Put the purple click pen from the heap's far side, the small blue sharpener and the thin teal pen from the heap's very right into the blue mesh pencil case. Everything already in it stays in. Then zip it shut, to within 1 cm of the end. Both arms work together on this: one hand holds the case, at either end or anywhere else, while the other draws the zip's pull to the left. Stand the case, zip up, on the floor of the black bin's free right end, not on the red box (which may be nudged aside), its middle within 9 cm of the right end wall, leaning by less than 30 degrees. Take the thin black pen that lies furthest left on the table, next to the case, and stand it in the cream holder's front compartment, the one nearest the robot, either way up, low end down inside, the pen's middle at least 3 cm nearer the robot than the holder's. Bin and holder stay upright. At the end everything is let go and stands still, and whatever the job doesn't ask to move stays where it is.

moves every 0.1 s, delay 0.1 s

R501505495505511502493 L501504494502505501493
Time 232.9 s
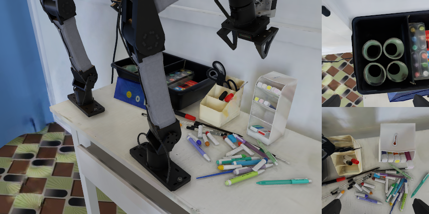C530 R560557429534590528562501422092 L472559537535589528563499422092

R503511491509521504493 L502509489504510503493
R499526477513534509482 L501520472505518505481
R495533465516543510486 L502524458507524505485
R496538457519550510477 L502527449509528505476
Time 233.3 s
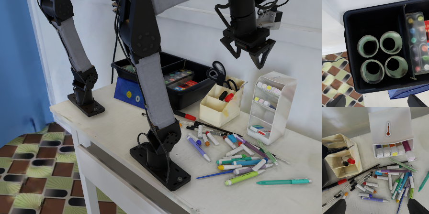C530 R559565424532592524545508411076 L473565531533591523555501416075

R499539457520554508484 L503528447509530505483
R510540461523556504480 L506531449511534506475
R518540465525558500488 L508534450512537506484
R529538472528558493488 L510539451514543507479
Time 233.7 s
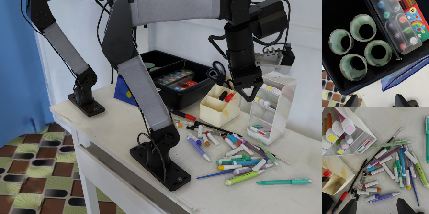C530 R556582408533593519489524404049 L474577511533593516521509403044

R537534478529557487494 L511542452515547507487
R539534490528552483500 L509543459515546507488
R538532498527547481500 L506542465514544507495
R529540507521536489492 L504532477511533505495
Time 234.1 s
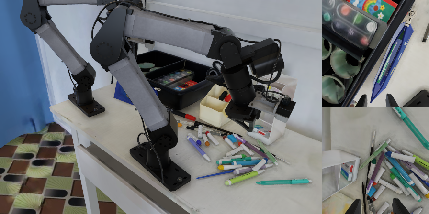C530 R560601401545588517442543431041 L474593493528596510469519407024

R521546511516527498492 L503523484509525504500
R521538512509516504487 L504511494506514501500
R521532507505510508490 L503506498504508500500
R518514502502506504494 L502502502503504500500
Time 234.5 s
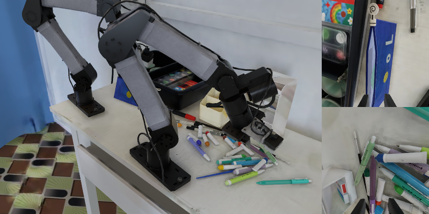C530 R562618405544588519425548454028 L475600487525596510446522419021

R515500500500504499500 L501501501502503500500
R515488500499503495500
R515486500499502494500
R513488500499502495500
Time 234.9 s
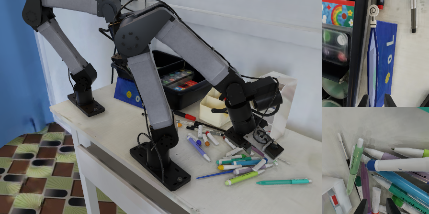C530 R563622405540590518421544457025 L475600487526596510444524420021

R512489499499501495500
R510490499499501496500
R506494499
R502497500
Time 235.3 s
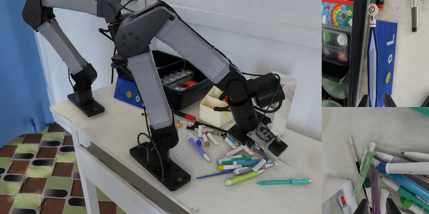C530 R566620405543588517422546457025 L475601488526596511443524421021

hold
hold
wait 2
R504504502502502503500 L507508500500500497500
R507510505503503507500 L514515500499501495500
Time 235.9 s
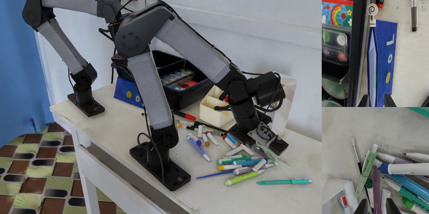C530 R567620405544588517422547457025 L475601488526596511443524421021

R508514505502503508500 L512523501499500496500
R505519505502501510500 L510525502500500498500
R501518504501501509500 L500524500498500502500
R502516503501500508500 L491522498497500505500
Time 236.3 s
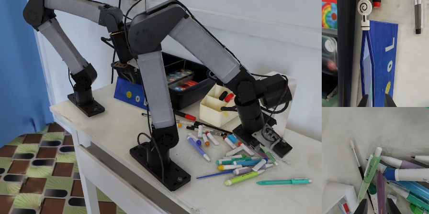C530 R570622406539590517419543460025 L476609488525596511442524422021

R501515503500500507500 L489515495494499513500
R500516502500499507500 L490510494492498521500
R498513502500499506500 L498506494491497524500
R497510501500500505500 L506499493491496523500
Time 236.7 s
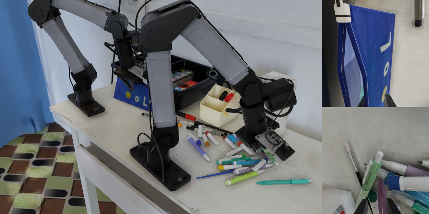C530 R571625407535592518417539460025 L474616488512599510440515421021

R497507501500500503500 L504493494493497514500
R496508500500500504500 L499491495494498508500
R496508500500500504500 L492492496495498505479
R496508500500500504500 L492492497496498505479
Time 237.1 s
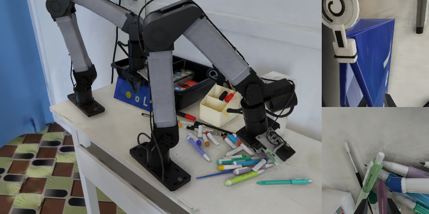C530 R571625407534592518417538460025 L477618487498600506440504420014

R496507500500500503500 L494492497497498504492
R497504500 L495492498497498503500
R498502500 L495493498497498503500
R498502500 L497495498498499502500
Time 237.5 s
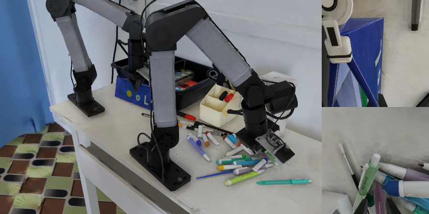C530 R571627407532593518416537460025 L476617486496600505441501420004

R498502500 L497497498
R498501500 L498499499
R498501500
R498501500
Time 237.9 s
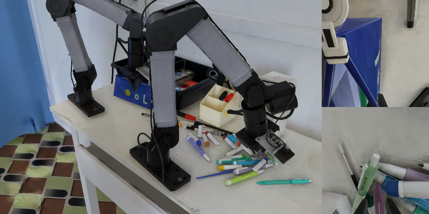C530 R571627407532593518416537460025 L475616486494600503441499419004

R498501500
R498501500
R498501500
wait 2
R498501500500500501481 L487499499497504503496
R498501500500500501481 L472499498494507507496
R498501500500500501491 L459498498492509510496
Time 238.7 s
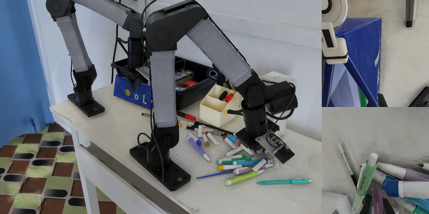C530 R571627407532593518416537460012 L474616486493600502440498420004

R498501500 L449499499491509512496
R498501500 L443501499491509513496
L442503499491508513496
R497490500500499497491 L449503499492506511496
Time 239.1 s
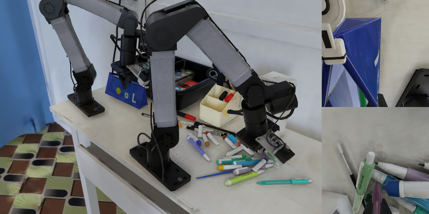C530 R571627407532593518416537460009 L464614487487599496435488425004

R496480500500498493491 L455504500493503510496
R485469499496491491491 L468504498495502508496
R473461499492483490491 L476504497496502507496
R462451506487470489491 L482504496497502505518
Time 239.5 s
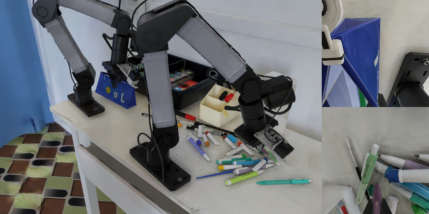C530 R569621407537591518419541457009 L455614488482598492435482427004

R455446513482460489491 L485504496497501505518
R449455524480451493491 L480503496497501507515
R449463530479447497491 L474501496497501510500
R450472535479445500491 L480490498499499508500
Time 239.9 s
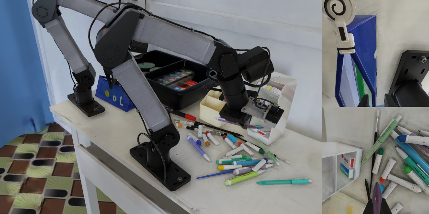C530 R557605413540589521447541426009 L453614487479597491434479428021

R450477536480445501491 L488479501500497506500
R449479538481444500491 L498468513503483498500
R450478539483444498491 L506461524505469491500
R449479543485444496491 L502466533508456487500
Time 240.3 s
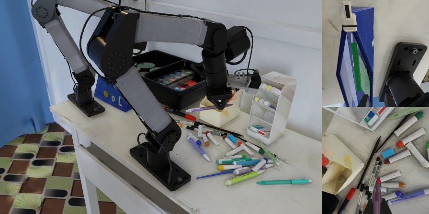C530 R542598428524594525499526403009 L452608489479597489440478423021

R448483545486444496491 L496473536509450488500
R445486548489444495491 L493479537508446489500
R444488549492444494491 L494480538508444489500
R441490550495445493491 L495481539508442489500
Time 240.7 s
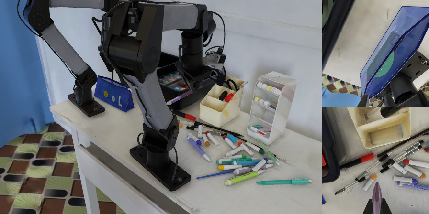C530 R523594445510597523557514419009 L451600501499600491487491401021

R440491550498446493491 L495481539508441488500
R438494549499447493491 L494484538506440490500
R438495548501447494491 L494485539504438490500
R437496547501447494491 L493488538502438492508
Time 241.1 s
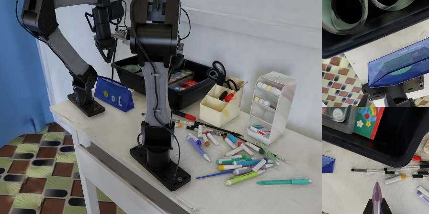C530 R502593461500598520593507464009 L446595512509600499547495412021

R437497548502447495491 L491491538499437494508
R435496550503447496491 L488495535495438496511
R434497550502447497491 L485498533492438497507
R433497552504451499491 L483501531489439499511
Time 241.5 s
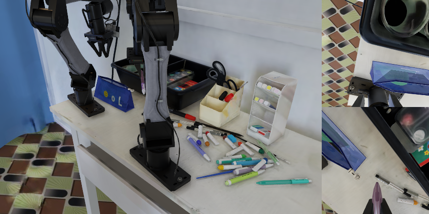C530 R481595477495599516599502516009 L440593521511599500590490457033

R432498552505454501491 L481502528487440500508
R437504545504461502491 L479503526485441500512
R441508540504467503491 L477505522482442501508
R453510530502475503491 L477506519481446501511
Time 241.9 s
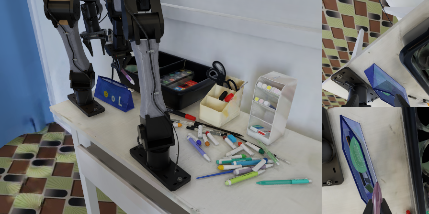C530 R460596496490598517583499555009 L433595529513599491598489518048

R462509523502481504491 L477506518481450501507
R477504513501488504491 L481505514485461500507
R486500505501492503491 L485504510489470500500
R491497502501495503491 L493501504493482500500
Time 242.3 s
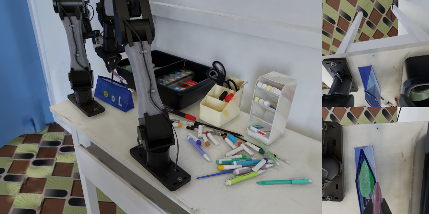C530 R451600503486598516574499567009 L425598535519596482579496562058

R492496502501495503491 L498499502495489501500
R493496501501496503491 L500499501497494501500
R493496502501496503491 L500500500497496500500
R494497501500497503491 L500500500497497500500
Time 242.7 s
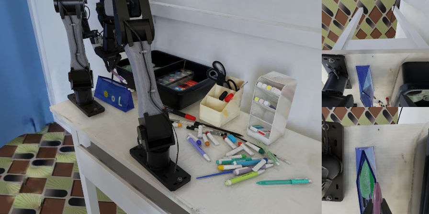C530 R450600503485598516573499569009 L424598536521596481572498569059

R495498501500498502491 L500500500497497500500
R497500500 L500500500498498500500
R499503499
R500503499
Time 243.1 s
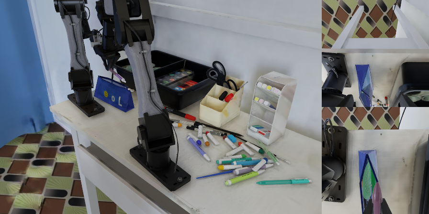C530 R449599504483597517571501570009 L424598536521596479571500571059

hold
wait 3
R494503501503497501491
R488507502506494502491
R489520500505494502491
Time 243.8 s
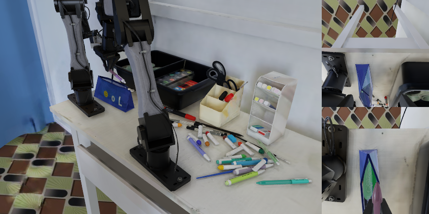C530 R448600503483597516570501571009 L424598535521596479570500571059

R493531499504496502491
R499531500504498502491
R502527501505500502491
R504521499504500502491
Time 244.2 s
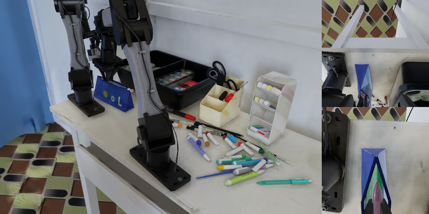C530 R447612500484598512567502574009 L424598535521596479570500571059

R507518496503500501491
R506507499504500502491
R504499501504501502491
R503491505505501502518
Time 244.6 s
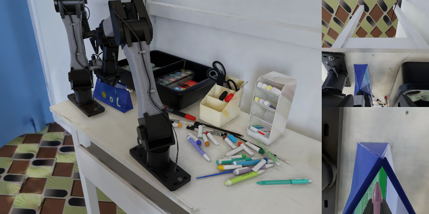C530 R448621498484598510567503575009 L424598535521596479570500571059

R503490504505501502518
R504490504505501502515
R504490503504501502500
R503479503506501503500
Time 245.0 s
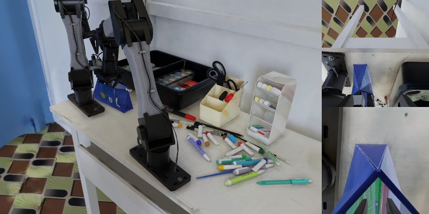C530 R447621498484598511566502575025 L424598535521596479570500571059

R501469503508501504500
R503452506513505506500
R504441509516510507500
R526451494513520506506
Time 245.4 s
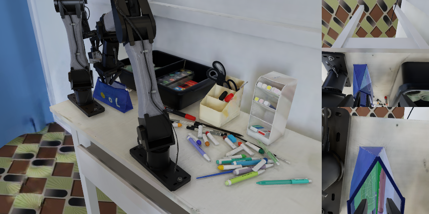C530 R447611498480596520567499574025 L424598535521596479570500571059

R548466479508530505506
R569486464502538502508
R577494462500542501505
R576496464501543501508
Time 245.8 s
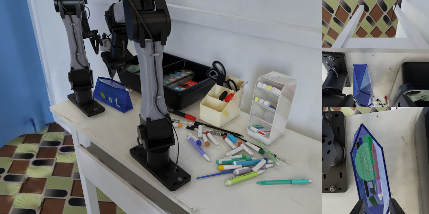C530 R460600488480593531582498557034 L424598535521596479570500571059

R576496464502544500506
R576496464503544500507
R576497462503545499500
R576501458503544498506
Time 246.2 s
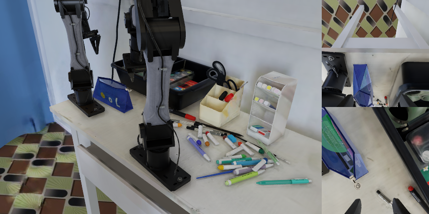C530 R483597474492592539598500520042 L424598535521596479570500571059

R575503454502544497500
R574507451502544496500
R572508449503543496500
R570510448504542495500
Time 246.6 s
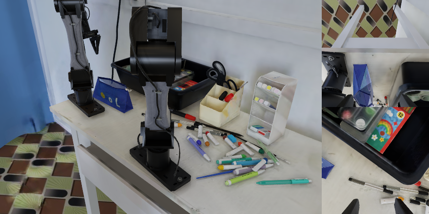C530 R505596460510589545597500477046 L424598535521596479570500571059

R569510448505542494500
R568510450506541493500
R569509451507541493500
R572507455509539490500
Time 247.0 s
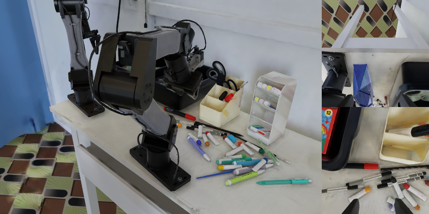C530 R525599443532585542579500438046 L424598535521596479570500571059

R574504460511536488500
R563516470507526490500
R552526480504516492500
R534534489500507497500
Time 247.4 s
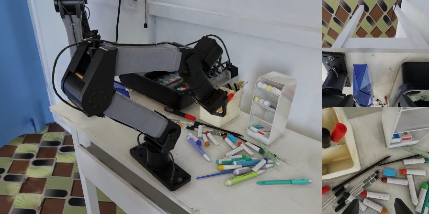C530 R545605427554579529546501411046 L424598535521596479570500571059

R522537493498503502500
R516521498
R513507502
R510499503501500496500
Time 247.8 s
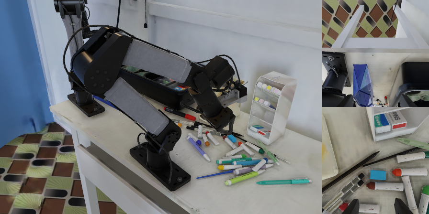C530 R549617423550583524542500409046 L424598535521596479570500571059

R509497502501501496500
R506499500501501497500
R505500500
R504501499
